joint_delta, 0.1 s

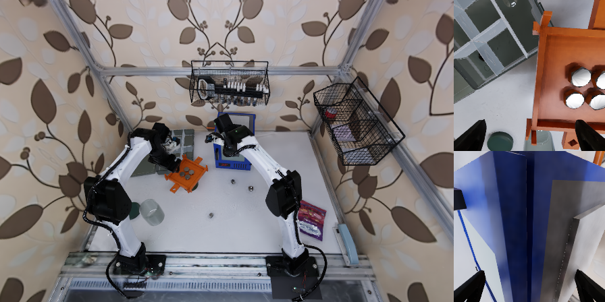R joints 33 121 121 -56 26 -59, 480 -76 220, 67 -7 -74, 74 -7 67, 94. L joints -12 107 100 -75 2 14, 375 225 157, 14 -6 -99, -43 -90 -1, 94. Camera -127 -61 895, 63 2 -78, 1 -100 -2

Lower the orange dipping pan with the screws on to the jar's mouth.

R500508512485498500500 L489508525518518526501
